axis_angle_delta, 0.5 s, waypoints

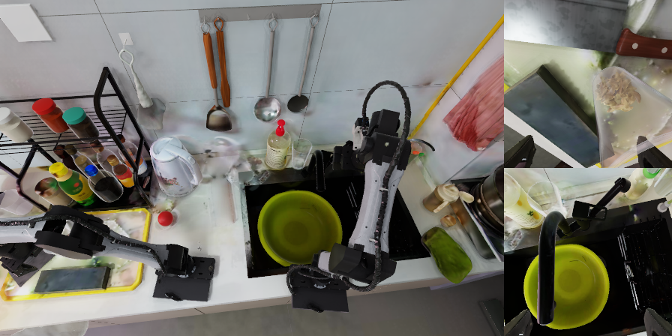R 271 -279 328, 49 -1 -87, -3 -100 0, 93. L -20 649 136, 9 -5 -99, 90 -42 10, 85. Camera -194 -8 957, 56 3 -83, 7 -100 1

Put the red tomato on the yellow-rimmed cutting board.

right position: 0.0 0.0 0.0
left position: 1.9 -5.6 7.3; rotation: 0.82 -0.27 -0.50 13.2; gripper: 8.6
